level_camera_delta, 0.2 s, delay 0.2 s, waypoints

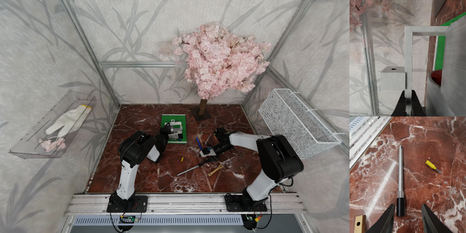R 167 738 274, -73 63 -25, -33 -2 94, 36. L -46 681 495, 23 -1 97, 0 100 1, 8. Camera 797, 0 77 64, 100 0 0

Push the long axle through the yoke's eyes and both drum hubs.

R496504483496494504499 L501501500500500500492
